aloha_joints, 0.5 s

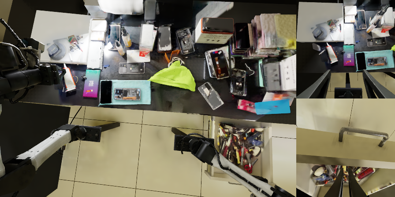R joints -118 152 100 -45 -6 52, -185 -690 -139, 15 6 -99, -16 99 3, 11. L joints 4 69 80 -72 2 3, 274 325 273, 49 0 -87, 1 -100 0, 70. Camera 134 -83 759, 13 6 -99, 9 -99 -4
[0.062, 1.212, 1.404, -1.253, 0.027, 0.054, 0.74, -2.067, 2.648, 1.742, -0.786, -0.105, 0.909, 0.12]

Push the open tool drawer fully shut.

[0.062, 1.212, 1.404, -1.253, 0.027, 0.054, 0.75, -2.296, 2.635, 1.829, -1.062, -0.220, 0.655, 0.00]
